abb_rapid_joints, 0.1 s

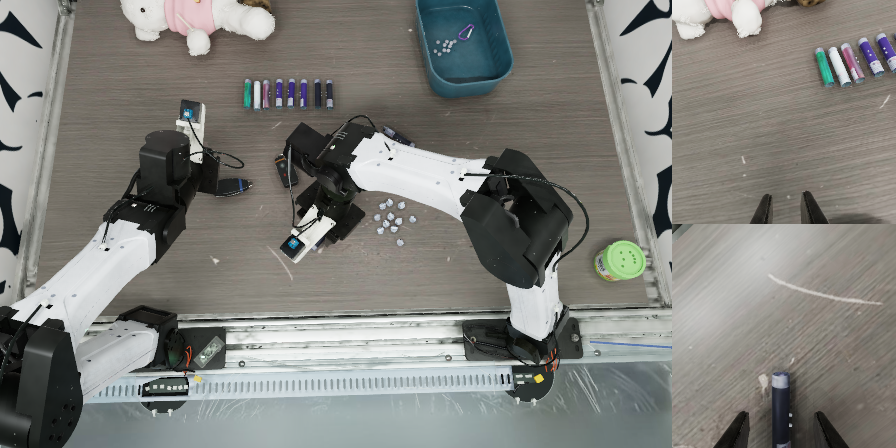R joints 53 118 85 -56 -19 -86, 191 37 33, -26 23 -94, 66 75 0, 40. L joints -16 69 29 1 -11 4, 334 246 96, 78 -3 -63, -16 -97 -16, 20. Camera -44 26 861, 29 -2 -96, -3 -100 1
T_ROB_R: MoveAbsJ [52.9,117.7,85.1,-55.7,-19.3,-86.3], vmax, fine, tool0;
T_ROB_R: g_MoveTo 39.5;
T_ROB_L: MoveAbsJ [-16.0,68.8,29.2,0.8,-10.6,3.7], vmax, fine, tool0;
T_ROB_L: g_MoveTo 19.7;

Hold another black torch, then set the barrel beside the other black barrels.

T_ROB_R: MoveAbsJ [53.2,119.2,84.7,-54.5,-19.2,-85.8], vmax, fine, tool0;
T_ROB_R: g_MoveTo 40.2;
T_ROB_L: MoveAbsJ [-15.8,67.2,30.1,2.6,-10.5,3.9], vmax, fine, tool0;
T_ROB_L: g_MoveTo 20.0;
